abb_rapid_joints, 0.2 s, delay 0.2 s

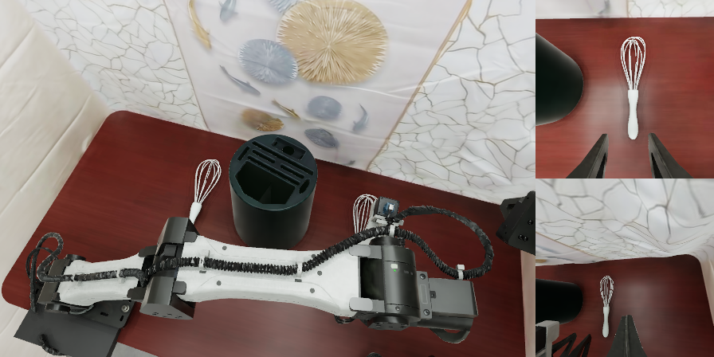R joints -19 56 69 -64 -23 -5, 248 -327 284, 68 18 -71, 0 -97 -25, 0. L joints -80 146 149 -86 -34 -77, 178 -171 134, 56 0 -83, -1 -100 -1, 39. Camera -28 -64 717, 46 13 -88, 27 -96 0
T_ROB_R: MoveAbsJ [-19.0,55.5,69.2,-64.0,-23.1,-4.9], vmax, fine, tool0;
T_ROB_R: g_MoveTo 0.0;
T_ROB_L: MoveAbsJ [-80.0,145.9,148.8,-86.2,-33.6,-77.2], vmax, fine, tool0;
T_ROB_L: g_MoveTo 39.1;

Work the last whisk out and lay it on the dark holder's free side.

T_ROB_R: MoveAbsJ [-18.9,55.1,69.0,-64.7,-24.3,-5.8], vmax, fine, tool0;
T_ROB_L: MoveAbsJ [-80.0,145.1,147.1,-85.4,-33.9,-77.5], vmax, fine, tool0;
